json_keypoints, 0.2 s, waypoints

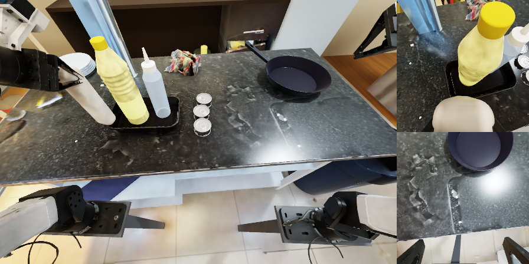R 279 -356 305, 47 1 -88, 0 -100 -1, 95. L 261 311 256, 68 -14 -72, -18 -98 2, 47. Camera -21 2 459, 56 3 -83, 3 -100 -1
{"right": {"points": [222.6, -357.6, 411.2, 278.4, -299.1, 305.6, 278.9, -413.6, 304.5]}, "left": {"points": [179.2, 327.9, 341.7, 254.9, 277.8, 256.3, 267.0, 343.6, 254.7]}}

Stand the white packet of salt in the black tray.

{"right": {"points": [222.6, -357.6, 411.2, 278.4, -299.0, 305.7, 278.9, -413.6, 304.6]}, "left": {"points": [180.6, 304.5, 342.7, 263.4, 291.0, 256.2, 264.1, 312.7, 256.2]}}
